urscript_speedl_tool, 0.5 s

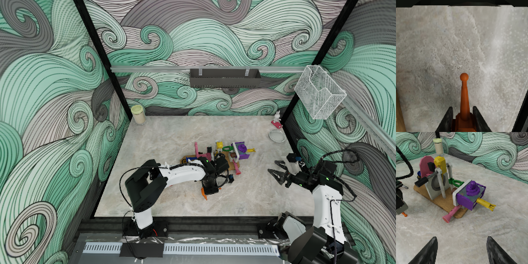R 347 667 357, -65 36 67, 72 0 69, 59. L 68 807 308, 18 98 2, 16 -1 -99, 26. Camera 861, 0 76 65, 100 0 0

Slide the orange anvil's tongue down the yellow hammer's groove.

speedl(in_tool([0.000, 0.000, 0.000, 0.00, 0.00, 0.00]), a=5) # right
rq_move(96) # right
speedl(in_tool([0.052, 0.037, -0.051, -0.08, 0.31, -0.53]), a=5) # left
rq_move(255) # left
